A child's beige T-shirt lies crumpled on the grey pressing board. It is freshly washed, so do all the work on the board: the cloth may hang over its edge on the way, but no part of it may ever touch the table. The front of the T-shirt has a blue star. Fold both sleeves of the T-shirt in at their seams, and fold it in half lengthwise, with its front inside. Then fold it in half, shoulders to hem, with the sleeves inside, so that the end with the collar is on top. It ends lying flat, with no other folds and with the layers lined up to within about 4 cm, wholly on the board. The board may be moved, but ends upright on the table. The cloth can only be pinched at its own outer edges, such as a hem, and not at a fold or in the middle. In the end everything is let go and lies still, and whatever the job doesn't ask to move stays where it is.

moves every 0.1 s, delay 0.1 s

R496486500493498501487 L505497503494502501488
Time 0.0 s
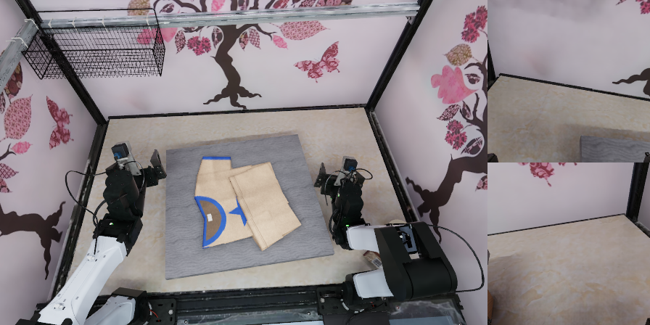C557 R572698372513519597599505486094 L423668365486520597598489517094

R492472500487496502487 L510495506487505502488
R492468502488496502492 L510492506488505501492
R488469502483495503486 L512489507486506502487
R485490498472494502487 L515496506482508502487
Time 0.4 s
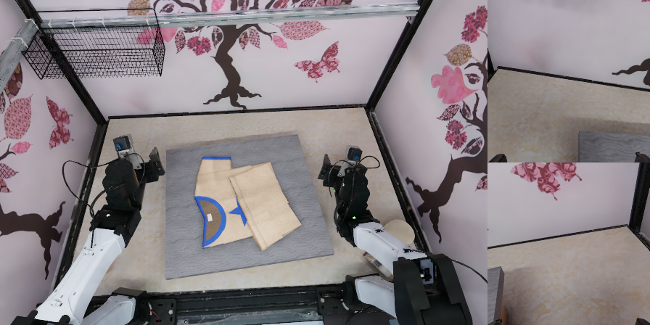C557 R571684374510522597599506489078 L424666367488529595598492515078

R480491496467493503480 L519499508477509503480
R476481493469492503487 L521500507476510503487
R473485490469492504480 L521504504475511504480
R471492488468493503486 L521507502474511504487
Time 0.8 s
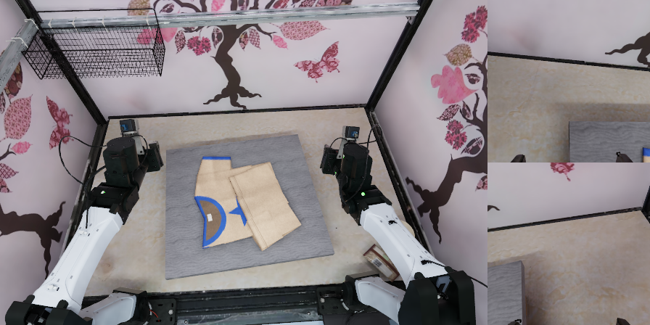C557 R564673376502545589600506494054 L429663372494548588599495509053

R468498488466493503491 L521508501473511504492
R466498487466493503500 L522507501473511504500
R464494487468493503500 L521507500473511504500
R463493486469494503500 L521507498473511504500
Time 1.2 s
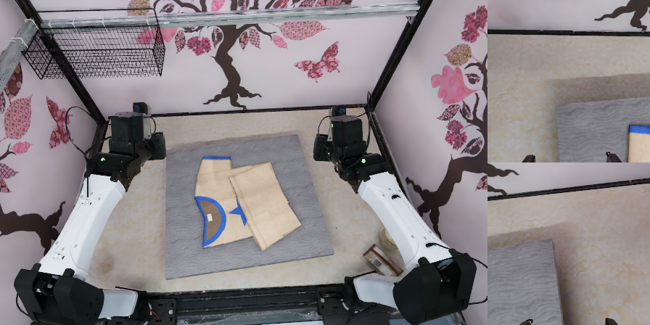C557 R553668377495568573600507501046 L435663377501567574600498501046

R475499484476496502500 L514508494480508503500
R475502483478497502500 L514509492481508503500
R476502483479497502500 L512508491481508503500
R472495489481497502500 L514502497483508502500
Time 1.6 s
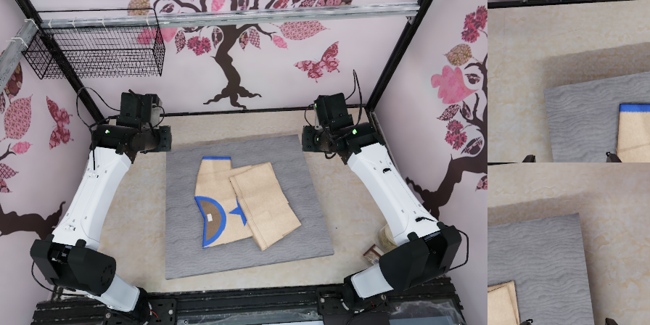C557 R544666376490581557600509504046 L439664378504580560600500494046

R474496491483497502500 L513504496485507502500
R481500488484498501500 L511506492486506502500
R485501488486498501500 L509505491487505502500
R487501489489499501500 L507504493490505501500
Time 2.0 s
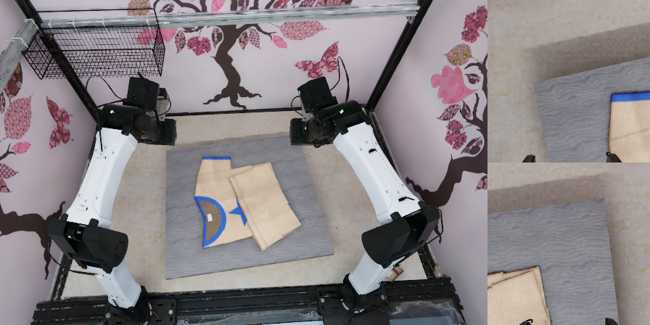C557 R536664376487588546599511506046 L442664379506586550599499489046

R489500490491499501500 L506504493491504501500
R489500491492499500500 L506504493492504501500
R490499493493499500500 L506502496493503501500
R490499494493499501500 L506503497493504501500
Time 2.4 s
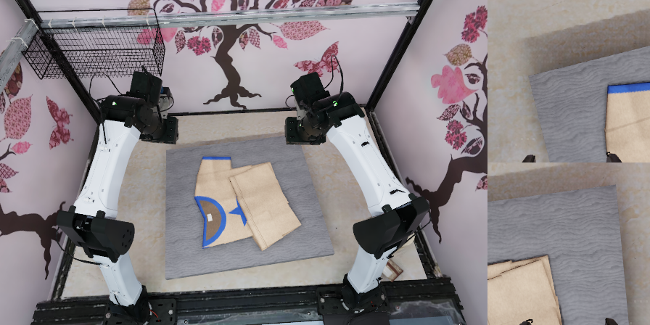C557 R533663375487590541599512506046 L443664379507589545599499488046

R491500494493499501500 L506503496494503501500
R494500494495499500500 L505504495495503501500
R496500494496499500500 L504503494496503501500
R497500494497499500500 L504502495497502500500
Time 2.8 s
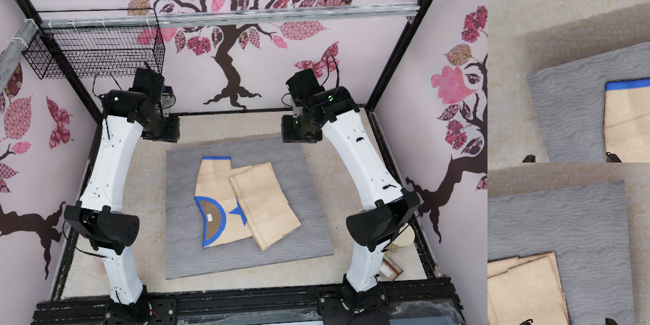C557 R531663375486592537599512507046 L444665379507591541599499486046

R498499496 L504501497
R498500497 L504502498
R497500497 L503501499
R498500498 L502501499
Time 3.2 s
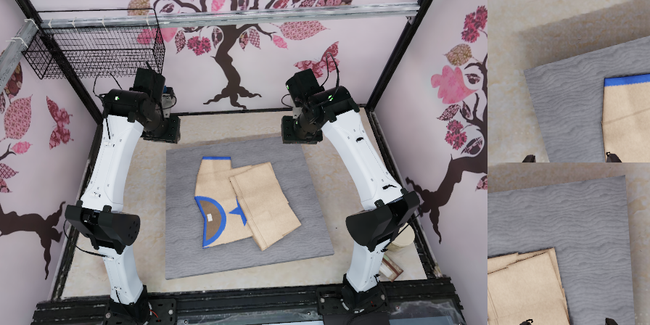C557 R531663374486592536599512507046 L445665378507591540599499485046

R498500498
hold
hold
hold
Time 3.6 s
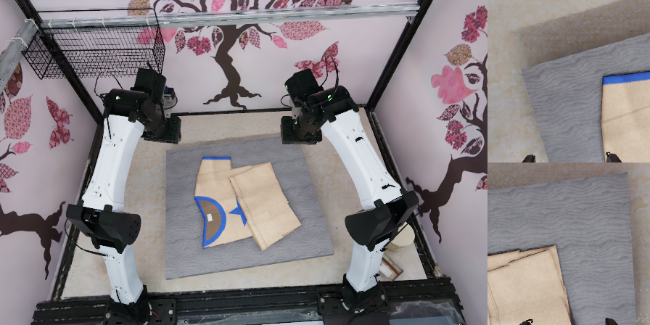C557 R531663374486593535599512507046 L445665378508592539599498485046

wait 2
L507513501497501501500
L515526501493501502500
L518534502491501503500
L519544503488500504500
L516548502487498504500
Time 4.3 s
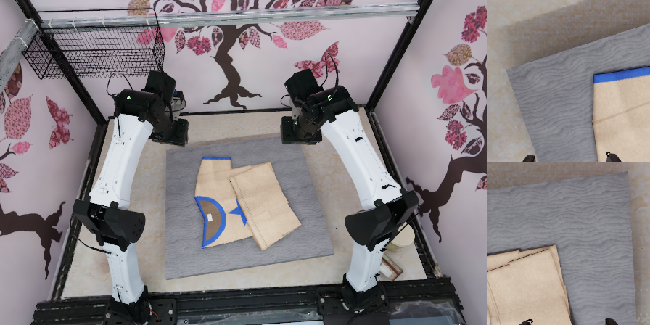C557 R531663374486593535599512507046 L451672379508594533598498480046

L513544501489497503500
L512543499489497504500
L512542501489497504500
L511541503490497504500
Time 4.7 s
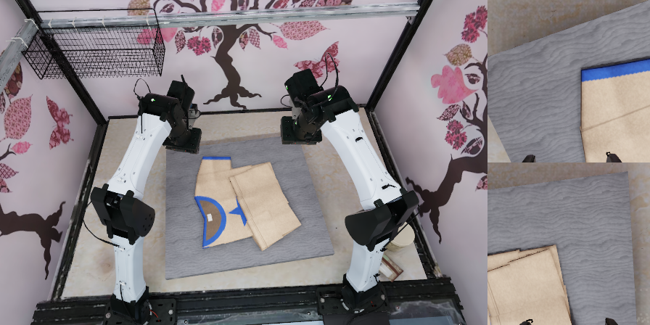C557 R531663374486593535599512507046 L457685379506598521598498480046

L508538502491497503500
L505530501493497503500
L503522500495497502500
L503520500495498502500
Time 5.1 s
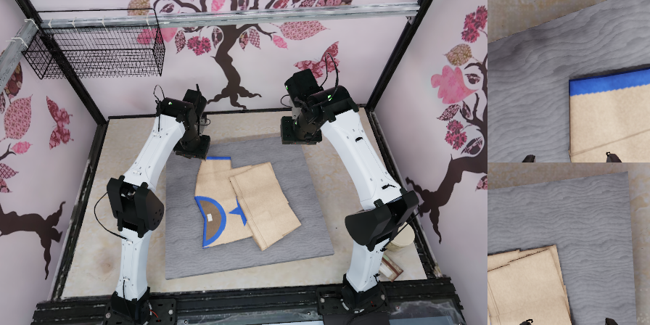C557 R531663374486593535599512507046 L460695379504599512598499480046

L502519501495498502500
L501517501496498501500
L499513500496497501500
L498511499497497501500
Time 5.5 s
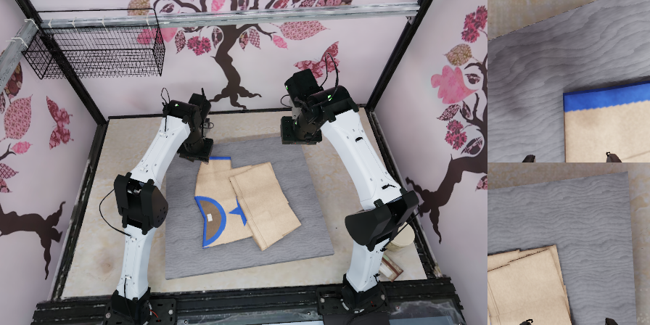C557 R531663374486593535599512507046 L461700380502600509598499480046

L498512499496498501500
L498514499496498500500
L498513499496498500500
L498509499497498500500
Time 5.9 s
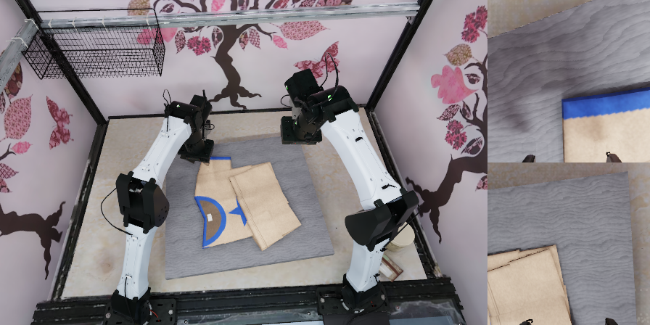C557 R531663374486593535599512507046 L461702380503600507598499480046

L497507499497498501500
L496507499498498501500
L496506499498498501500
L496504499498498501500
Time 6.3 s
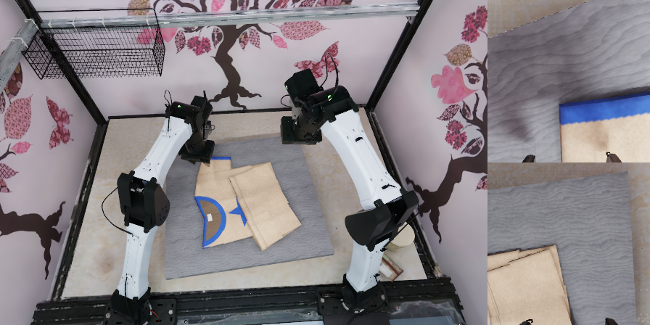C557 R531663374486593535599512507046 L461703380503600506598499480046

L496504499
L497504499
L498503498
L499501498
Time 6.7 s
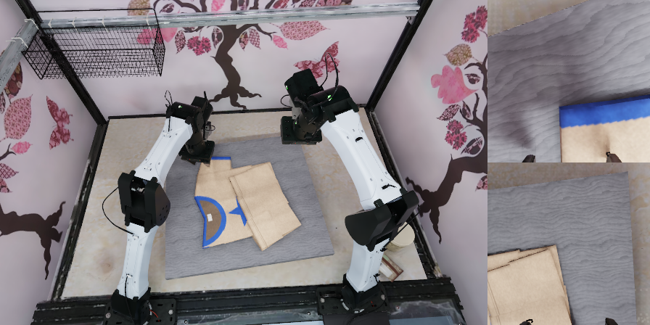C557 R531663374486593535599512507046 L461704380502600505598499481046

hold
hold
hold
hold
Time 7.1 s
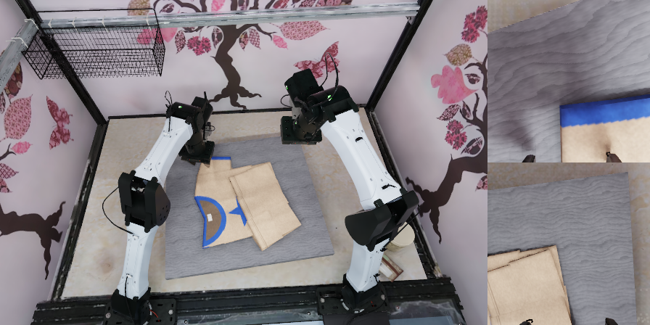C557 R530663374486593535599513507046 L461704379502600504598499481046

hold
L500499500500499500484
L500499500500499500484
L499499500500499500475
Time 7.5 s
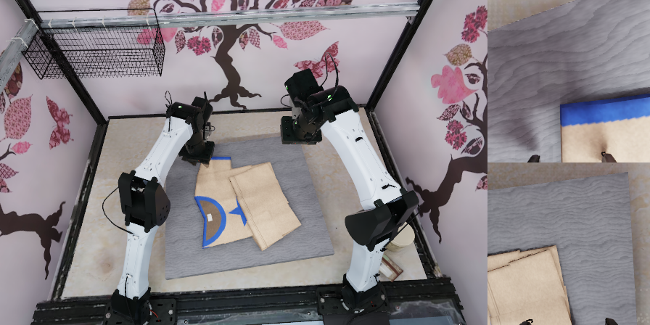C557 R530663374486593535599513507046 L461704379502600504598499482031

L500499501500500500484
L500499501500500499476
L500499501501500499484
L503493501499499492489
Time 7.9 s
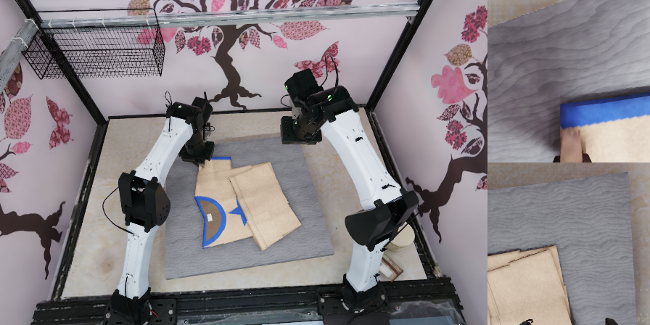C557 R531663374486593535599512507046 L461704379502600503598499482012

L505488500498498484489
L519487494498495482489
L529488490499492484490
L535487487500492488490
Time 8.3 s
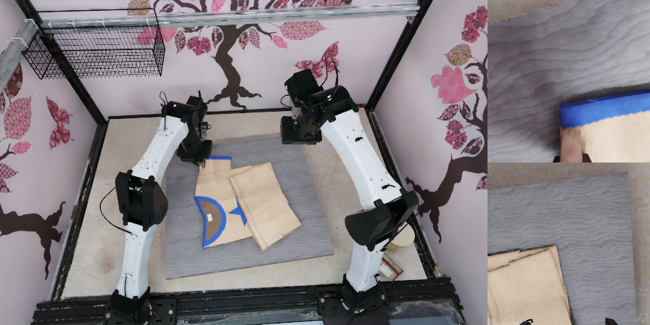C557 R531663374486593535599512507046 L462705378513599499599487488012

L537483488503493491490
L534483489503493493490
L528484490503493495490
L522483493504494496490
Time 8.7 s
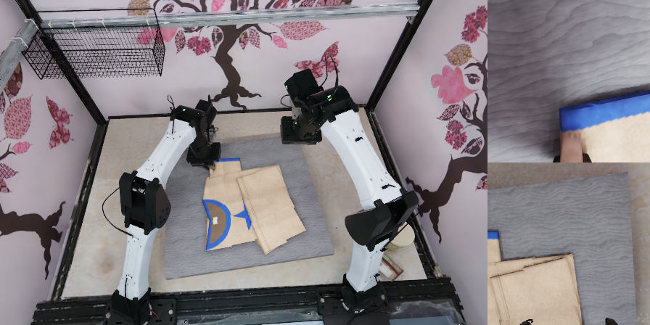C557 R531663374486593535599512507046 L472705375517599500598483495012

L517484494504495496490
L515484494504496496490
L513483495504496497490
L513484495504497497490
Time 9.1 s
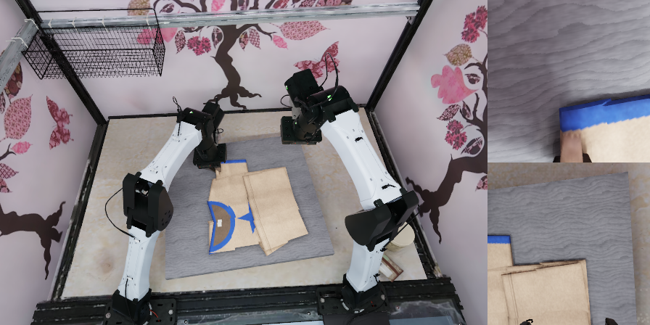C557 R531663374486593535599512507046 L476705374517598501598483500012

L513484495504497497490
L512484496504498497490
L509484497504499498490
L506484498504499498490
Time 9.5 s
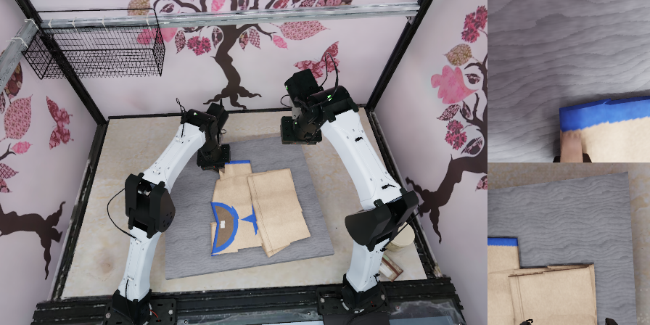C557 R531663374486593535599512507046 L479705373518598501598482502012

L504484498504500498490
L504484499504500498490
L504484499504500498490
L504484499504500498490
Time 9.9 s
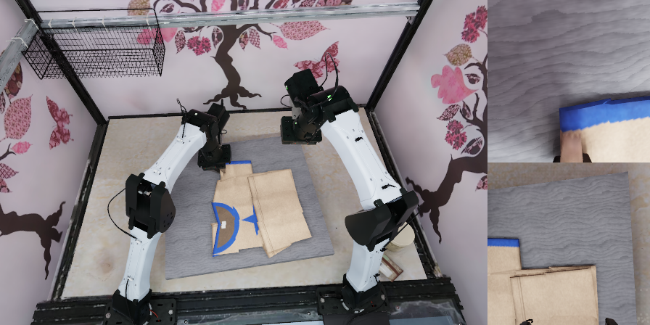C557 R531663374486593535599512507046 L479705373518598501598482503012

L503484499504501498490
L502487500504501498490
L501492500
hold
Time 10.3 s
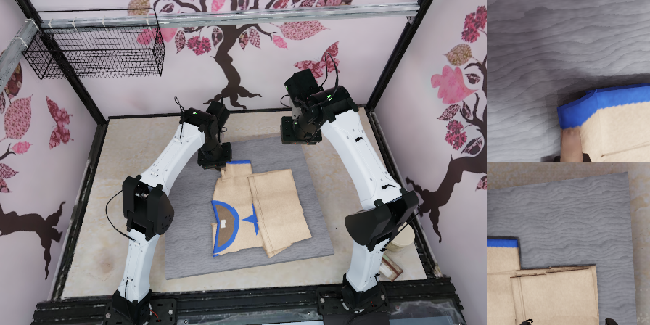C557 R531663374486593535599512507046 L480699373520598506598480502012

L499506500
L499507500
L499506500
L500504501
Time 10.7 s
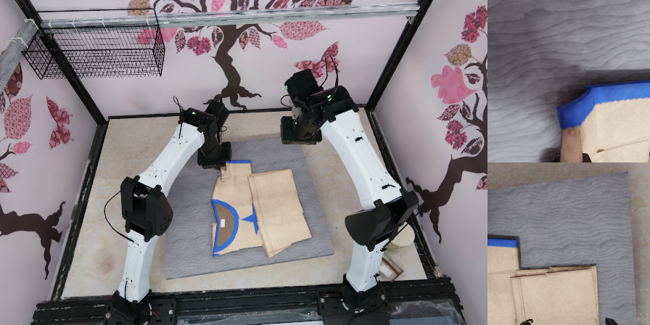C557 R531663374486593535599512507046 L480700373520598506598480502012

L500504500
L499503500
L500503500
L500503500
L500503500
L511505496499497500490
L520507492499494501490
L524508491499493501490
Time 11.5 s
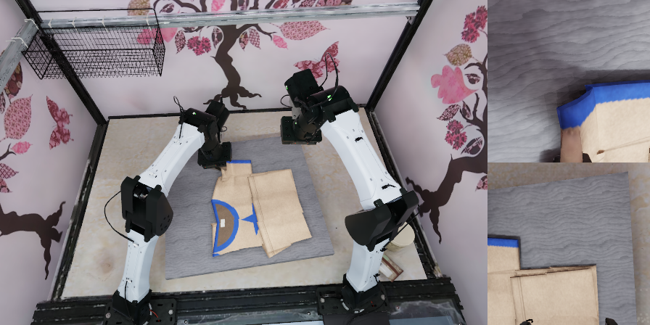C557 R531663374486593535599512507046 L481700372520598506598480503012

L518507493499494500505
L508507497499495500500
L500506501499496501514
L498503502499497501508
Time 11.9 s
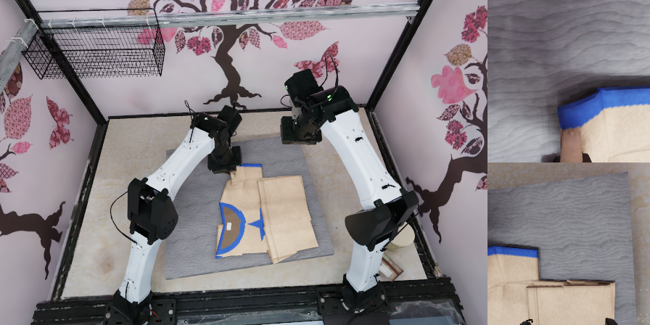C557 R531663374486593535599512507046 L487702369520598506598480505014

L498501503500497500505
L498501503
L499501503
L499501502
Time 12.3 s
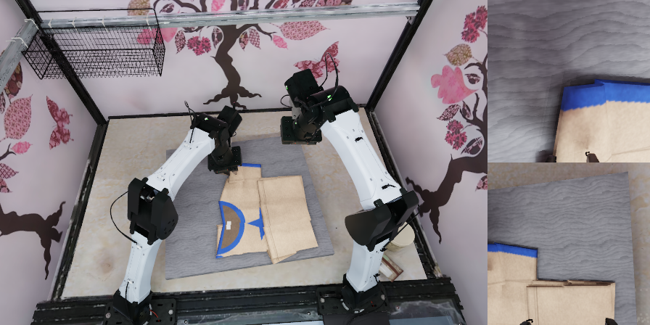C557 R531663374486593535599512507046 L487702369520598506598480506020

L499501502
L498496502500500501512
L497491501500500501512
L495479500500500501512
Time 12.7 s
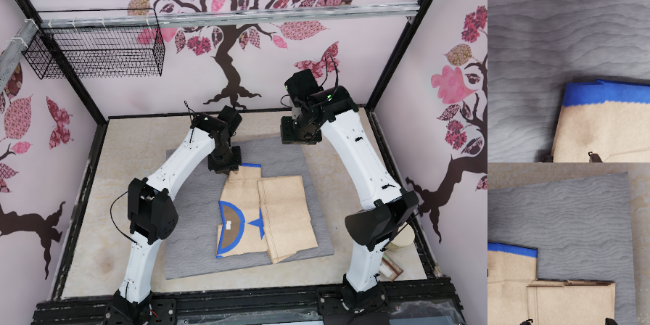C557 R530663374486593535599512507046 L488701370520598507598479507031

L492470497499500501505
L492477496
L491489493497501502500
L492503490495501503500
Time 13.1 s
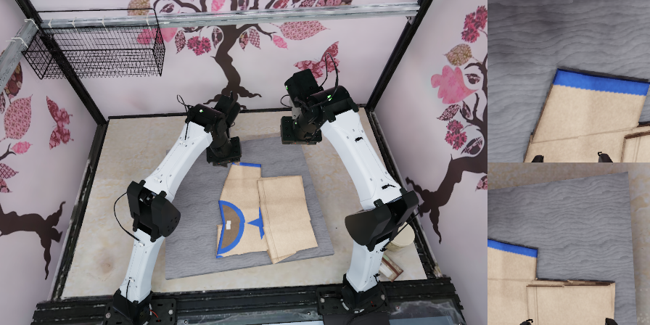C557 R530663374486593535599512507046 L487692371522597510597477507036

L494506492495501503500
L496505495497501502500
L496505496497501502500
L497504497
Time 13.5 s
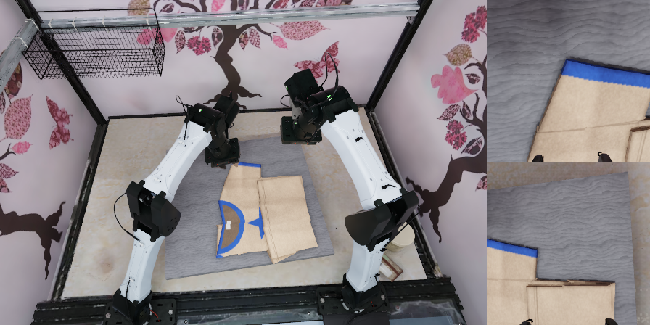C557 R530663374486593535599512507046 L486692370520598508597479508036

L498503498
L499502499
hold
hold
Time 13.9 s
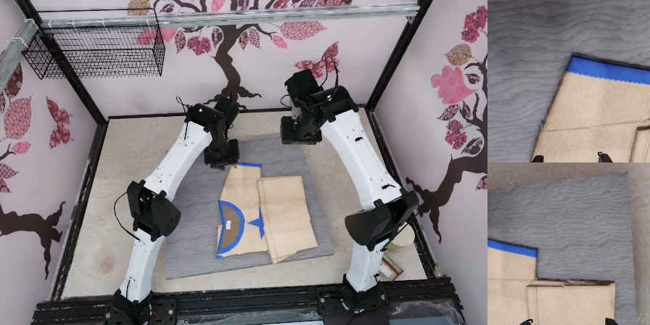C557 R530663374486593535599512507046 L486693369519598506598480507036

hold
hold
R486505501499503500500 L487494497501502501500
R472511502498506501500 L473489494501503502500
R460516503496508501500 L462483490502504503500
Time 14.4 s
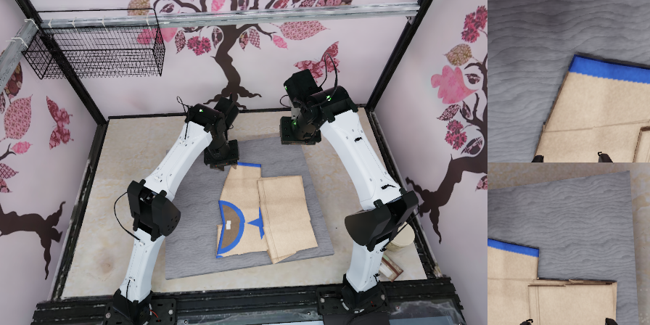C557 R527663372485593535599514507046 L483696368517599501598483507036

R470516507497508500500 L470472494505504500500
R475520508496511499500 L470465493508505500505
R476522506496512499500 L469467491508507500505
R470522507497513499500 L462473486505507502500
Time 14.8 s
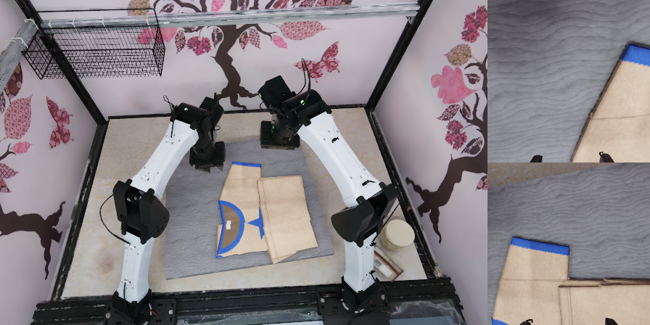C557 R516668373485593532599516500046 L472692365515599502599485503040

R476520505497510499500 L469477491505505501500
R477524505496511499500 L468480491505506502500
R478526506496513499500 L466483488505507502500
R473529507496514499500 L460484485505508503500
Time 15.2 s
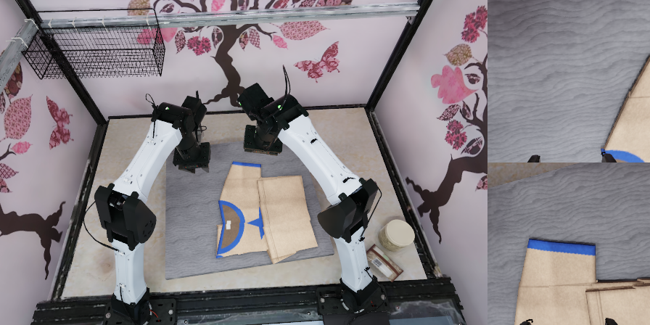C557 R506674373486594531598517492046 L461690362512599501599488499040

R479526505497511498500 L468482491506506502500
R480530503496510498500 L469481493507506502505
R481531504496511498500 L468484492507507502505
R477535507497512498500 L461487487505508502500
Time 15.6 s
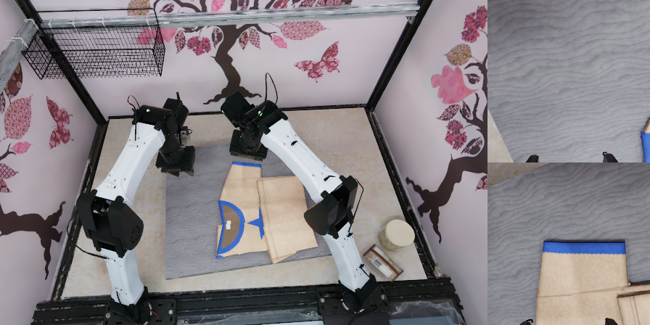C557 R497681373488595528597517484046 L450688359510600501599490494044

R482531506498510498500 L469486491506506502500
R484534504497509497500 L469484493507506502500
R486533505498510498500 L468486491507507502500
R483539508497511498500 L462488488506508503500
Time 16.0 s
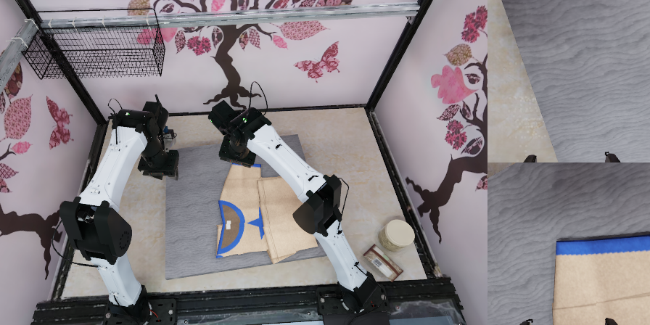C557 R490689373490596525596517476046 L439687356507600501599493490044

R487534507498508498500 L469488492506506502500
R493530507498506497495 L469487492506507503500
R500524506498504496495 L468488491506508503500
R502525507498503495500 L462489488505508503500
